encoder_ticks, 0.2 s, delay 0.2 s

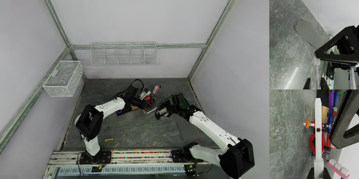R joints 24 67 50 -30 -17 -96, 284 -132 181, 48 52 -71, 62 37 69, 12. L joints -37 103 72 -12 49 -17, 286 -69 188, -7 -89 -44, -62 -30 72, 15. Camera -114 58 871, 64 -2 -77, -2 -100 1
2316,2811,2612,1709,1855,956,12,1628,3218,2873,1907,2607,1851,15

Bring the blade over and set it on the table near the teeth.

2316,2811,2612,1712,1855,956,1,1643,3190,2859,1883,2622,1861,15
